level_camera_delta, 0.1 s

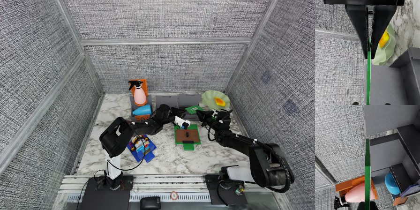R 251 670 528, -50 19 84, -8 96 -26, 4. L 161 660 510, 86 20 46, -8 96 -26, 25. Camera 856, -1 75 66, 100 2 0

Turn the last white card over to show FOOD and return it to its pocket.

R500500500500500500496 L513502507500500500501
